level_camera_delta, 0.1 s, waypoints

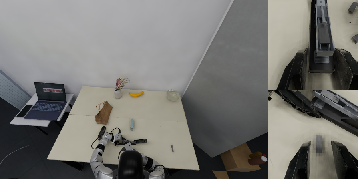R -27 1026 277, -32 73 60, 88 -1 48, 24. L -60 1047 344, 86 51 -5, -6 -1 -100, 31. Camera 1057, 2 74 68, 100 -2 0

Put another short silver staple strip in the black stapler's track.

R502507496500499500501 L500500500500500500469
